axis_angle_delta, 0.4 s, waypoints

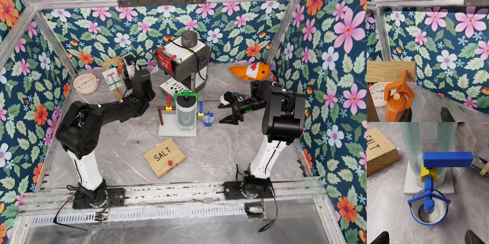R 314 -225 117, 7 85 -53, 100 -8 -1, 73. L 481 173 261, 87 50 1, 50 -87 1, 29. Camera -188 -35 875, 53 -2 -85, -5 -100 -1

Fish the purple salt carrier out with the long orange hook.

right position: 0.0 0.0 0.0; gripper: 7.4
left position: -0.6 1.6 -0.2; rotation: 0.03 0.14 0.99 5.7; gripper: 3.0
